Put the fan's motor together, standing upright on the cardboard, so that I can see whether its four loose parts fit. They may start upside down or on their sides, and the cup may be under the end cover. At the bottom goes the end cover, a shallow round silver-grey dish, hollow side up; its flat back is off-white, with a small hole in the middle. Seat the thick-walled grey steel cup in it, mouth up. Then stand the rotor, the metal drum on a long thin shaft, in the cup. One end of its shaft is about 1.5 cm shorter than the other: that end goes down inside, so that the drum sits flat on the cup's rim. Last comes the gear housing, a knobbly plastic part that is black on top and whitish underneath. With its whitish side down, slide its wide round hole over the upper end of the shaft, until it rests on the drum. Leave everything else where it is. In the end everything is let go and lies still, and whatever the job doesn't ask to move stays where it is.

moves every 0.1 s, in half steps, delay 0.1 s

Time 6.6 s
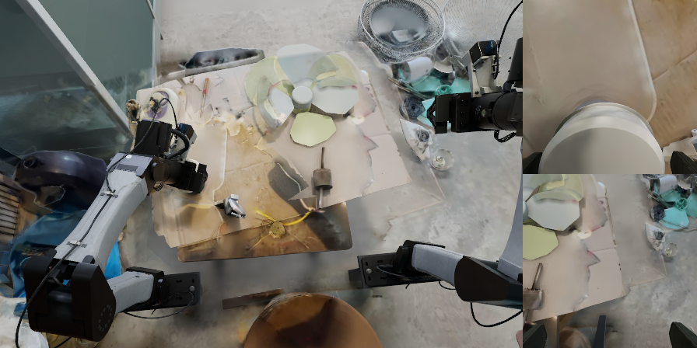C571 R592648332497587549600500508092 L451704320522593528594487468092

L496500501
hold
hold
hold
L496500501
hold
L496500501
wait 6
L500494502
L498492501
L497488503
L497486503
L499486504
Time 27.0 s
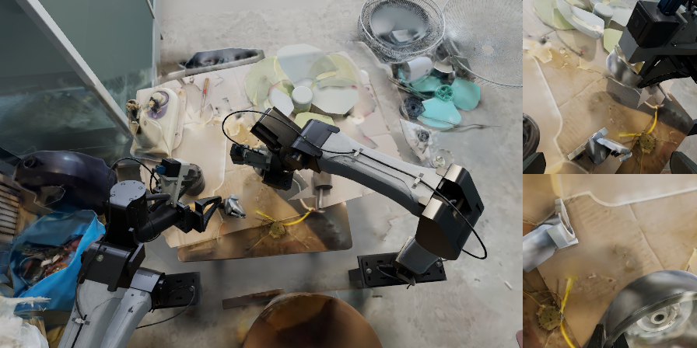C571 R500697315467594502520505598008 L466680301562552559579466448091

R505560514498500452492 L447528499534486544500
R506546510501502465492 L455518505527486533500
R508542508503502472492 L463512507518488525500
R512536503500502475492 L469508509514488520500
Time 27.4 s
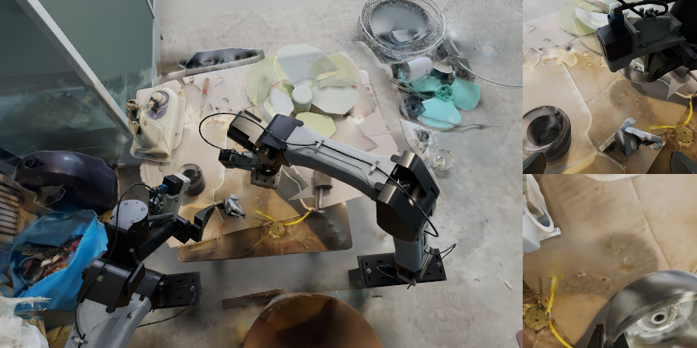C571 R499704316487599500520503598008 L461683299551551569584488447091

R510538502500502477492 L474506506511490515500
R513540499498502477492 L478504505509490513500
R513534497499502481492 L480502505508492510500
R513532497498500483492 L482500506506492508500
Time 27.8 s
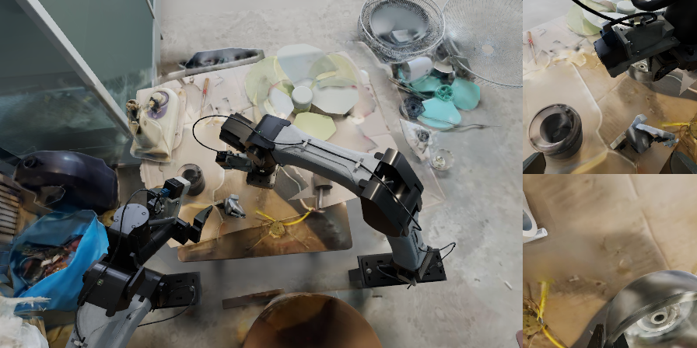C571 R498708317495600500520501598008 L460685299547552572585496447091

R516530496498500483492 L484500506505492505500
R516532496498500483492 L484498504505492505500
R516532494498500485492 L484498504503492503500
R516528494497500487492 L486498505503492503500
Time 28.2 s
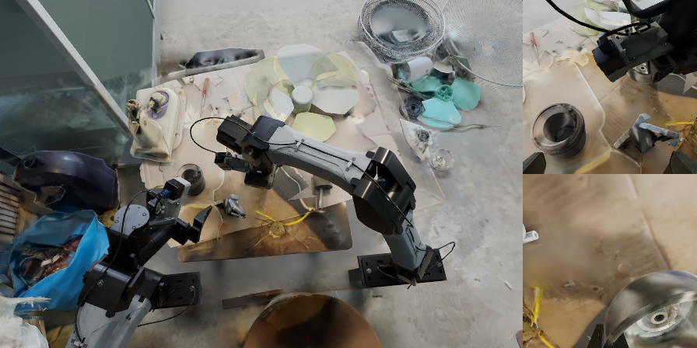C571 R498710318498600500520500598008 L459685299546552572585498447091

R516522494497500487492 L486498505503492503500
R516518492497500489492 L486498505503492503500
R514518493499500489492 L486498505503492503500
R516518492499500489492 L488498505503494503500
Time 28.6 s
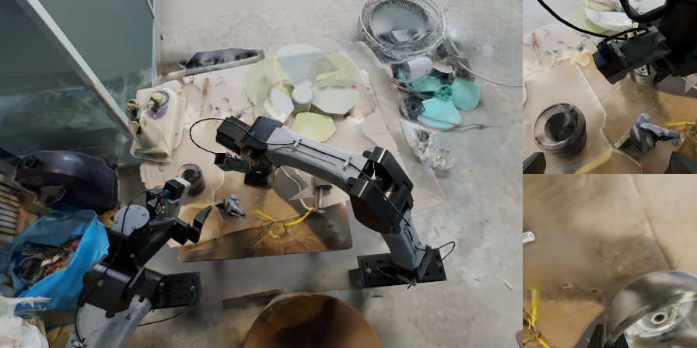C571 R498711318499600500520500598008 L459685299546552573585498448091

R516518492499500489492 L488498505503494503500
R516518492497500489492 L488498505504494501500
R518518492497502489492 L488498505504492501500
R516516492497500489492 L486498505503492503500
R516518492497500489492 L486494505504492501500
R516518494499500489492 L488494505504492501500
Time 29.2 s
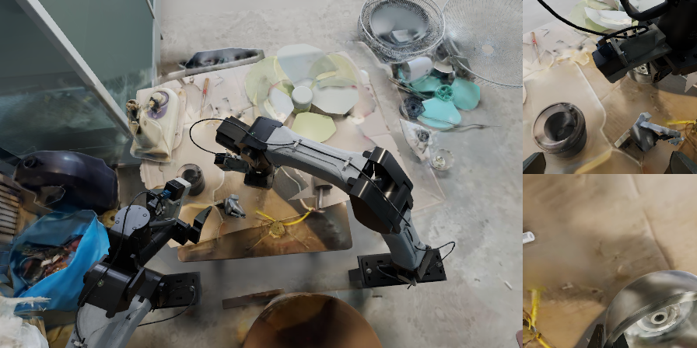C571 R498711318499600500520500598008 L459685299546552572585499447091

R516518492499500489492 L488494505504492501500
R516518492497500489492 L488494505504492501500
R519518490497500489492 L486494505502492500500
R516518492497500489492 L488494505502492500500
R516518492497500489492 L488494505504492501500
R516518492497500489492 L486494507504492501500
R516518492497500489492 L488494507504492501500
R516518492497500489492 L488494505504492501500
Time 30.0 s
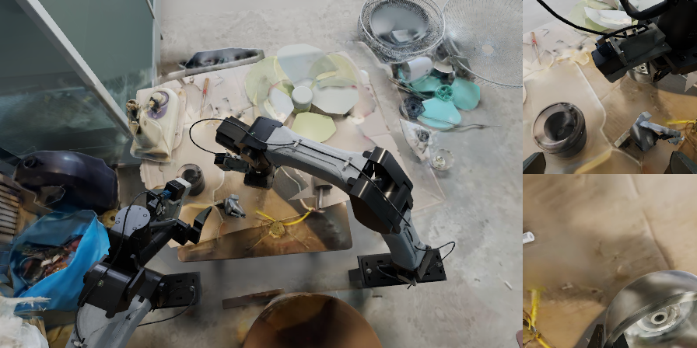C571 R498711318500600500520500598008 L459685299546552572585499447091

R512516495498500491492 L486494507504492501500
R512512495500500494492 L488494507504492501500
R510510494500500494492 L488494507504492501500
R512510493498500493492 L486494507504492501500
R512510493498500493492 L486494507502492500500
R512512495500500494492 L488494507504492501500
R512516495498500493492 L488494505504492501500
R516522494498500491492 L488494507504492501500
R516524492498500491492 L486494507504492501500
R516530492498500491492 L488494507504492501500
R519536490499500489492 L488494507504492501500
